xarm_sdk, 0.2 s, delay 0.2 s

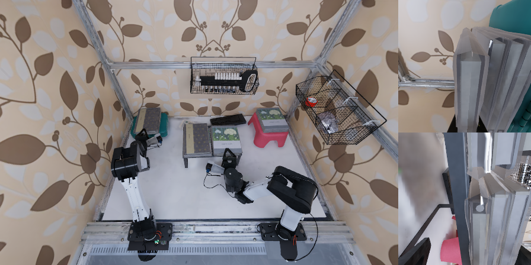R 335 -66 132, 99 3 -10, 10 -4 99, 88. L 523 418 118, 99 11 1, 1 0 -100, 14. Camera -120 71 887, 63 1 -77, 0 -100 -1
right.set_servo_cartesian([335.4, -65.9, 132.4, 95.9, -2.3, 91.4])
right.set_gripper_position(791)
left.set_servo_cartesian([523.1, 418.1, 118.3, -89.5, 0.1, -83.8])
left.set_gripper_position(129)

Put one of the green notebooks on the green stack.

right.set_servo_cartesian([298.9, -71.7, 116.9, 98.0, -0.2, 91.4])
right.set_gripper_position(782)
left.set_servo_cartesian([522.0, 417.9, 96.8, -90.0, 0.2, -83.4])
left.set_gripper_position(453)
